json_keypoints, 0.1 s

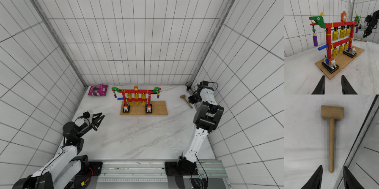R 482 -499 65, 33 -3 -94, 37 -92 16, 35. L 278 213 185, 74 -67 -4, -67 -74 1, 30. Camera -47 -62 794, 64 1 -77, 0 -100 -1
{"right": {"points": [443.2, -495.5, 178.7, 472.3, -473.8, 61.0, 492.5, -524.4, 69.6]}, "left": {"points": [189.4, 293.8, 190.3, 261.6, 194.9, 185.3, 294.8, 231.7, 184.7]}}

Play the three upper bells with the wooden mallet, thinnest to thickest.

{"right": {"points": [448.9, -496.5, 154.5, 476.9, -473.6, 36.7, 497.3, -524.9, 44.8]}, "left": {"points": [189.2, 293.7, 190.3, 261.5, 194.8, 185.3, 294.8, 231.7, 184.8]}}
